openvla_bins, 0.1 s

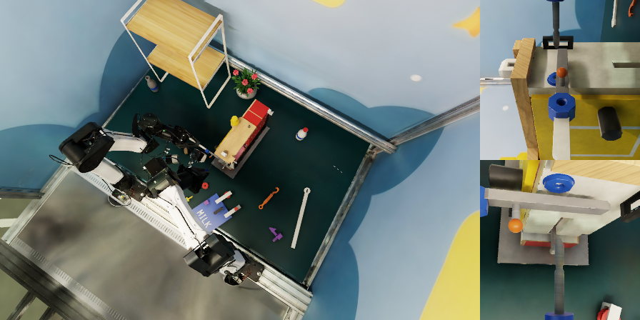R -139 51 848, 52 -21 83, 79 50 -37, 13. L -175 -66 885, 94 34 -6, -1 21 98, 10. Camera 1007, 1 -21 -98

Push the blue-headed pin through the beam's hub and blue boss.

128 128 128 128 128 128 0 130 128 128 127 129 127 0
